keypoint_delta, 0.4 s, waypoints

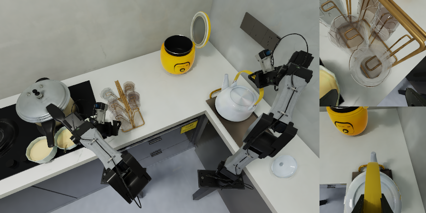R 416 613 556, -29 65 70, 93 1 38, 20. L -241 752 395, 29 67 69, 96 -20 -22, 91. Camera 900, -1 84 54, 100 1 0

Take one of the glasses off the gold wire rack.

R501504501472507483538508508 L500500500504499499496501501
